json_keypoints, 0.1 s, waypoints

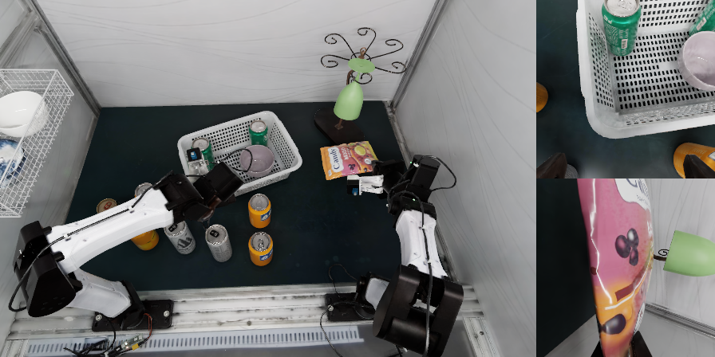R 337 -362 177, 88 14 -46, 44 14 89, 11. L 270 102 186, 66 9 -75, 19 -98 5, 85. Camera -151 -40 892, 54 -2 -84, -4 -100 0
{"right": {"points": [232.1, -378.7, 232.8, 330.3, -363.6, 163.8, 343.9, -359.4, 190.9]}, "left": {"points": [190.8, 91.0, 275.7, 280.2, 50.8, 189.0, 259.9, 153.4, 183.7]}}

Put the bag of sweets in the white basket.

{"right": {"points": [244.3, -349.3, 267.9, 339.6, -330.3, 196.7, 349.3, -326.2, 213.7]}, "left": {"points": [185.9, 135.7, 286.5, 274.9, 109.1, 193.9, 244.2, 210.5, 196.0]}}
